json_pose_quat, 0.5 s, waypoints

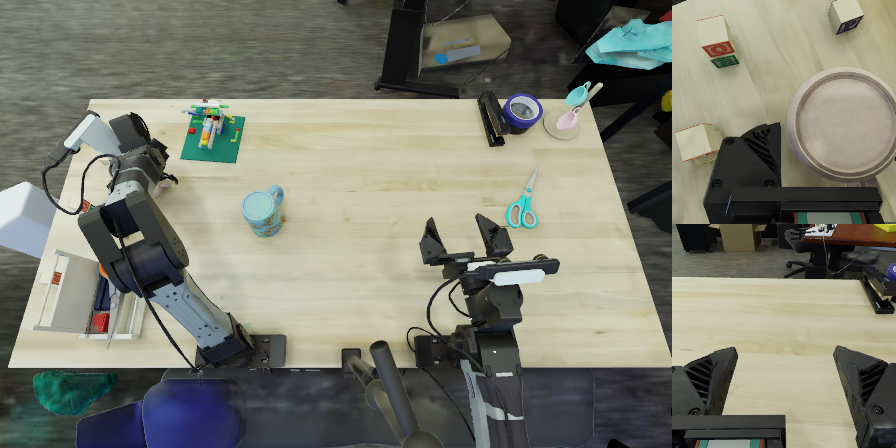R 267 -227 155, 99 10 -11, 10 -99 -1, 93. L 417 550 76, 26 63 -74, 91 -41 -3, 93. Camera -14 35 863, 36 0 -93, 0 -100 0
{"right": {"position": [0.267, -0.227, 0.155], "rotation": [0.039, -0.744, -0.034, -0.666], "gripper": 0.093}, "left": {"position": [0.417, 0.550, 0.076], "rotation": [0.207, -0.785, -0.503, -0.298], "gripper": 0.093}}

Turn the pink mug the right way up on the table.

{"left": {"position": [0.429, 0.555, 0.076], "rotation": [0.199, -0.787, -0.492, -0.313]}}
